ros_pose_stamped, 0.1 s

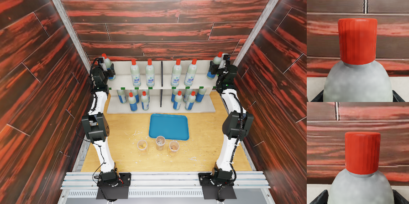R 657 -377 400, 99 3 12, 3 -100 2, 72. L 648 390 390, 99 0 10, 0 -100 -2, 73. Camera -107 63 902, 63 1 -78, 0 -100 -1
right_pose: {position: {x: 0.6572, y: -0.3774, z: 0.3998}, orientation: {x: -0.665, y: -0.017, z: -0.747, w: 0.002}}
right_gripper: {position: 0.0724}
left_pose: {position: {x: 0.6480, y: 0.3898, z: 0.3902}, orientation: {x: -0.670, y: 0.007, z: -0.742, w: 0.007}}
left_gripper: {position: 0.0729}

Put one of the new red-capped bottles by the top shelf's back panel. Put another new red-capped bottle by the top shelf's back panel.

right_pose: {position: {x: 0.6589, y: -0.3806, z: 0.3701}, orientation: {x: -0.694, y: -0.008, z: -0.720, w: 0.004}}
right_gripper: {position: 0.0729}
left_pose: {position: {x: 0.6493, y: 0.3895, z: 0.3594}, orientation: {x: -0.700, y: 0.000, z: -0.715, w: 0.003}}
left_gripper: {position: 0.0726}
